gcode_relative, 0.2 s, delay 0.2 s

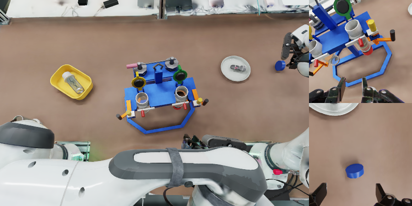R 506 -686 167, 26 -25 -93, 93 -18 31, 84. L 58 -87 331, 63 25 -73, -7 -92 -38, 30. Camera -14 30 934, 33 2 -94, 0 -100 -2

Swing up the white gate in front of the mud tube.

T1 G91 G1 X3.8 Y4.5 Z-8.6 A-6.3 B2.9 C0.0 S84.8
T2 G91 G1 X17.7 Y-3.0 Z-15.4 A3.7 B-5.7 C-0.6 S29.8
